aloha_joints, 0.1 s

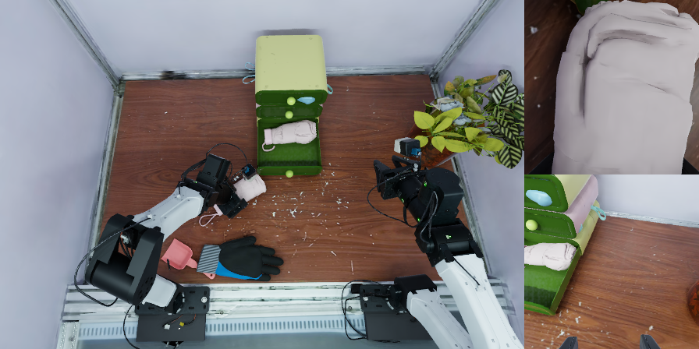R joints 7 50 38 -16 -5 -3, 311 -253 216, 86 18 -48, 21 -98 0, 41. L joints -24 96 47 -20 13 27, 290 137 18, 23 -34 -91, -80 -59 3, 71. Camera 15 45 927, 35 1 -93, -1 -100 -2
[-0.411, 1.678, 0.814, -0.355, 0.221, 0.479, 0.81, 0.117, 0.871, 0.659, -0.277, -0.091, -0.049, 0.47]

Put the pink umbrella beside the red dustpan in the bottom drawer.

[-0.421, 1.698, 0.818, -0.311, 0.204, 0.468, 0.36, 0.117, 0.871, 0.659, -0.277, -0.091, -0.049, 0.48]
